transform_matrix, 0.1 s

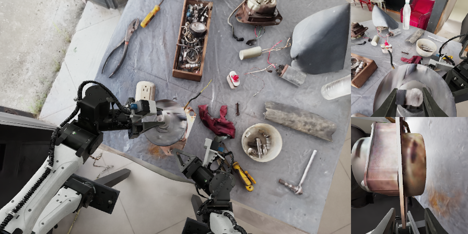R 239 -16 87, 39 89 -24, -4 -25 -97, 42. L 315 69 204, 42 -83 -37, -86 -49 12, 34. Camera 248 -1 870, 12 4 -99, 35 -94 0
right matrix: 0.920 -0.037 0.391 0.239 -0.388 -0.246 0.888 -0.016 0.064 -0.968 -0.241 0.087; gripper: 0.042
left matrix: 0.278 -0.863 0.421 0.315 -0.266 -0.490 -0.830 0.069 0.923 0.119 -0.366 0.204; gripper: 0.034

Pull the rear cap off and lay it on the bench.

right matrix: 0.920 -0.035 0.391 0.239 -0.387 -0.246 0.889 -0.016 0.065 -0.969 -0.240 0.087; gripper: 0.038
left matrix: 0.243 -0.875 0.418 0.316 -0.255 -0.473 -0.843 0.068 0.936 0.098 -0.339 0.211; gripper: 0.000
